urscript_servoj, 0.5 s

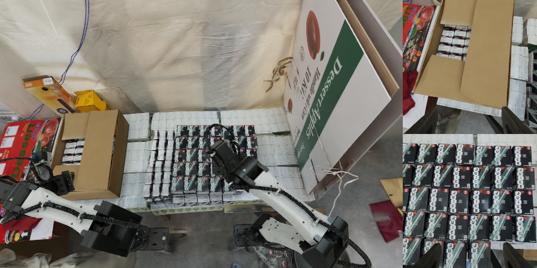R joints 42 65 58 -56 22 36, 240 -102 192, 57 0 -82, 0 -100 0, 67. L joints 71 76 69 -61 35 52, 186 469 221, 65 11 -75, 19 -98 2, 70. Camera -81 3 967, 49 -2 -87, -4 -100 0
servoj([0.7262, 1.1333, 1.0108, -0.9724, 0.3861, 0.6260]) # right
rq_move(72) # right
servoj([1.2361, 1.3192, 1.2053, -1.0570, 0.6186, 0.9123]) # left
rq_move(65) # left

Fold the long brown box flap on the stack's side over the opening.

halt
